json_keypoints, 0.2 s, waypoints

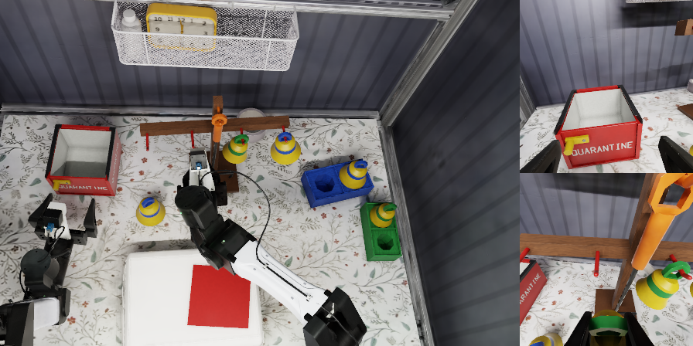R 454 -9 258, 94 4 -34, 6 -100 7, 32. L 415 289 159, 99 -13 0, -13 -99 -7, 92. Camera 2 -2 1205, 42 -13 -90, -6 -99 12
{"right": {"points": [340.9, -13.0, 298.6, 452.1, 17.2, 256.2, 455.5, -34.2, 259.9]}, "left": {"points": [296.1, 305.3, 159.1, 407.6, 234.0, 154.6, 422.4, 344.6, 162.6]}}

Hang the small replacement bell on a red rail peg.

{"right": {"points": [352.7, -11.4, 306.8, 465.1, 6.0, 267.3, 466.6, -13.9, 267.7]}, "left": {"points": [296.0, 305.1, 159.1, 407.5, 233.7, 154.6, 422.4, 344.4, 162.6]}}
